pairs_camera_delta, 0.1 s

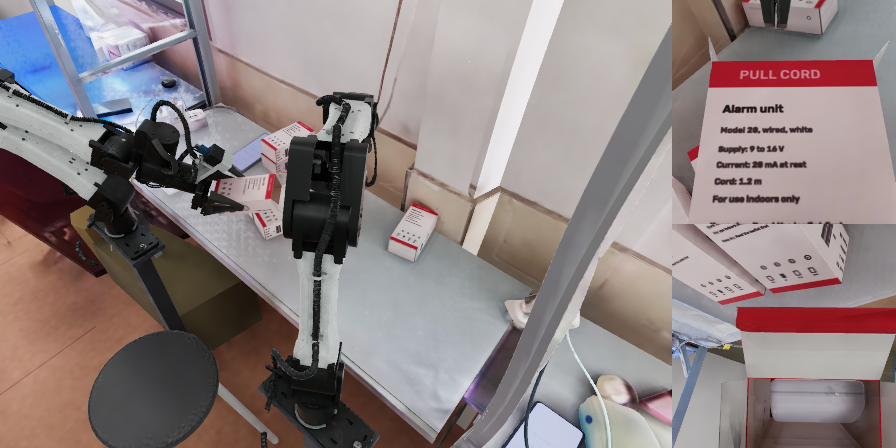R -88 -84 870, -69 34 64, -6 85 -52, 2. L -201 -65 899, 91 26 32, -5 84 -53, 65. Camera 750, 0 -69 -73

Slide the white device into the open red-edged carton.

R: position x=+5 y=+7 z=-4 rotation rx=-2.2 ry=-0.6 rz=-0.2 grip=+1 | L: position x=+1 y=-2 z=-2 rotation rx=-0.2 ry=+0.7 rz=-0.5 grip=-3
